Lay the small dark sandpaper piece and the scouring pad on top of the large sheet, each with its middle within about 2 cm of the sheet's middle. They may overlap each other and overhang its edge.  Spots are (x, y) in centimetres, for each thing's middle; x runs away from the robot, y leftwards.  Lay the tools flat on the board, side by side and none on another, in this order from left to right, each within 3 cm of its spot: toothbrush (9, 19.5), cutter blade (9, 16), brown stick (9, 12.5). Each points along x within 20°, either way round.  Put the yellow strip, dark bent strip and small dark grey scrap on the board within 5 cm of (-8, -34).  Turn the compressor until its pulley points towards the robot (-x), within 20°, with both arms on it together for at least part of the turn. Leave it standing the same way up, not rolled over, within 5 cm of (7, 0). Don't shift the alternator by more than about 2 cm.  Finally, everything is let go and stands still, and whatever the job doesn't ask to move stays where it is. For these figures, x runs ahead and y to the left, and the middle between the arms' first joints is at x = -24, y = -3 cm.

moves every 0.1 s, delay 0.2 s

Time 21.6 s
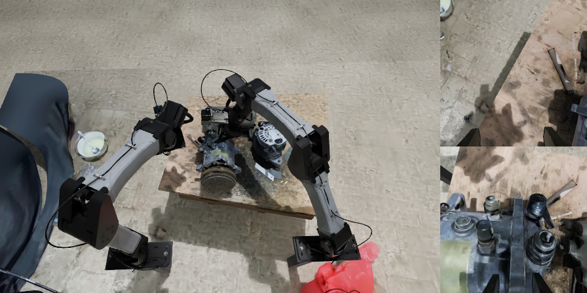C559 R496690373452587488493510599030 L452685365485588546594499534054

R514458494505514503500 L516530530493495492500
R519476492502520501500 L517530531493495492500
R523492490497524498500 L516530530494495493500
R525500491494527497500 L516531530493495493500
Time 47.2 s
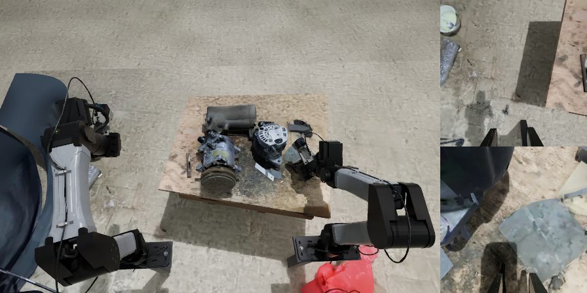C559 R572717358473579555586494551024 L414664347498589545600500504026

R492499498500497504500
R492499498501497504500
R492499499500497504500
R492499498500497504500
R492498499501497504500
R492498499501497504500
R492498499501497504500
R492498499501497504500
R492498499501497504500
R492498499501497504500
R493498498500497503500
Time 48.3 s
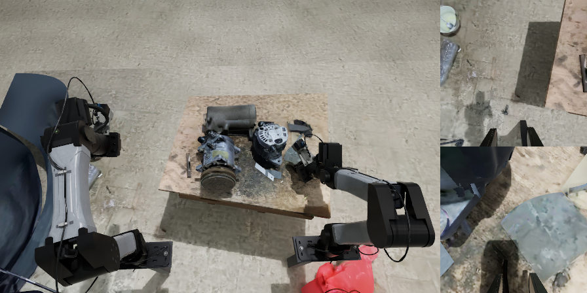C559 R572718358473579555586494551024 L414664347499589545600500504026

R494499498500498503500
R496499499
R497499500
R498499500
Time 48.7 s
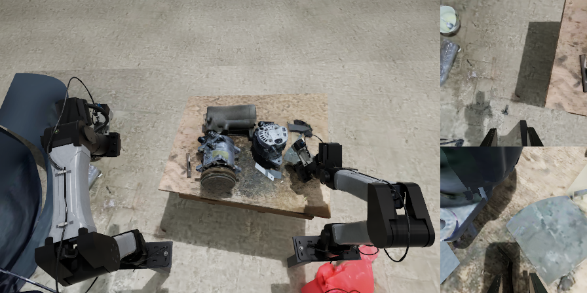C559 R571718357470578554585496553024 L414664347499589545600500504026

R498499500
R498499500
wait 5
R500502500499499500500
R500505500499498500500
R500506500
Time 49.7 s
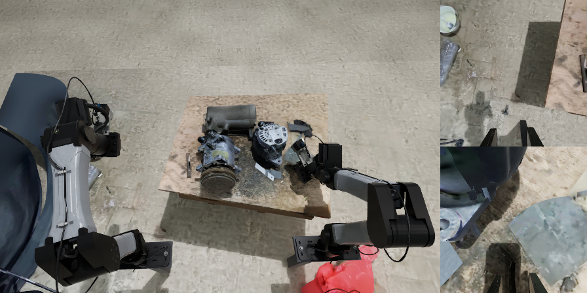C559 R570718357469578554585497553024 L414664347499589545600500504026

R501507500499497500500
R502508500498497499500
R503508499498498499500
R502507499498498499500
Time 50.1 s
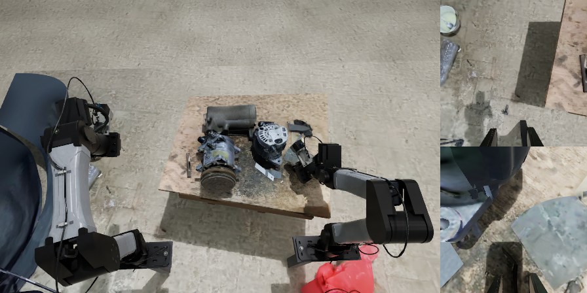C559 R570720357467579552584499555024 L414664347499589545600500504026

R502507500
R502507499498499499500
R502508498497499499500
R503508497496500499500
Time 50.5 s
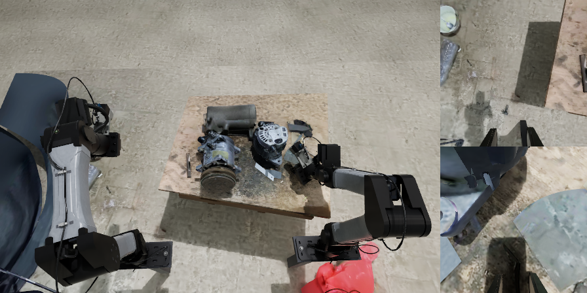C559 R570722357466580550583500556024 L414664347499589545600500504026

R503508497497500499500
R500500500500500500500
hold
hold
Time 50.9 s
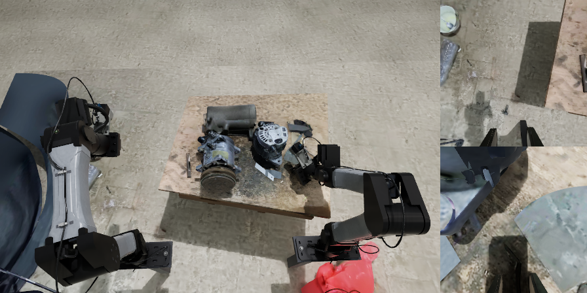C559 R570723356466580550583500556024 L414664347499589545600500504026

hold
R501503498499500499495
R502505496498500499495
R502506495498500499495
R502505495498500499495
R502505495498500499495
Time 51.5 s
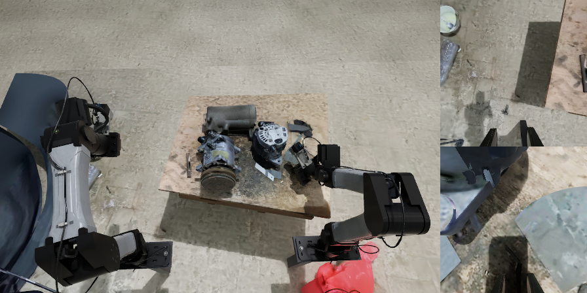C559 R569723356466580550583501556018 L414664347499589545600500504026

R502505496498500499495
R502505496498501499495
R502505496498501499495
R503505496498501498495
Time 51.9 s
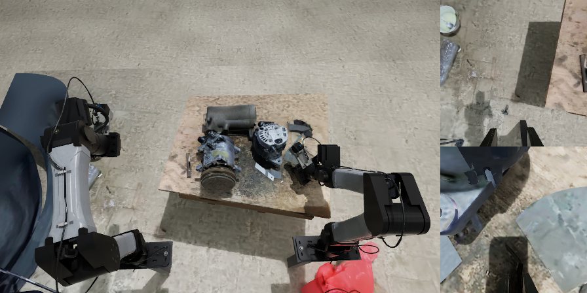C559 R569723356465580549582501557010 L414664347499589545600500504026

R503505496498501498495
R503505496498501498495
R504505496498501498495
R504505497498501498508
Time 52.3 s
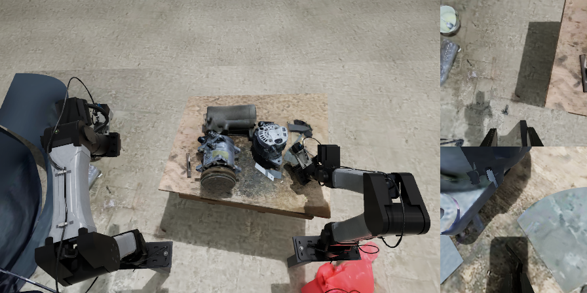C559 R569723356465579549582501557008 L414664347499589545600500504026

R503505497
R503505496
R503505496498501498500
R504505496498501498500
R504505497498501498500
R503505496498501498500
R503505496
R503505496498501498500
R504505496498501498500
R504505496498501498500
R503505497
R503505497
R503505497
R503505497
R503505497
R503486505506501499500
R501466513513501500500
R510467502513500499500
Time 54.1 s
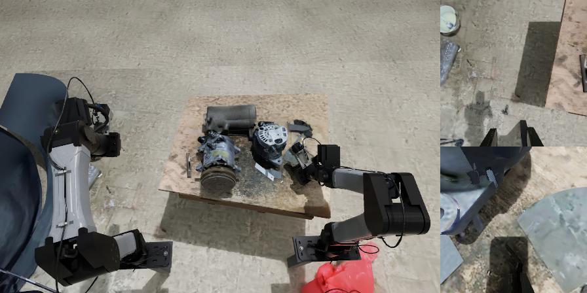C559 R569723356465579550582501557008 L414664347499589545600500504026

R518474490509499498500
R523488479504499497500
R521490476504497498500
R521488476505496498500
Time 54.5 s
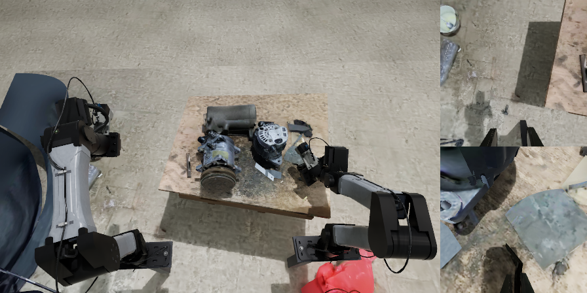C559 R575717352470578555585495553008 L414664347499589545600500504026

R519488477506495498500
R519488478506493498500
R519488477506493497500
R518488479507492497500
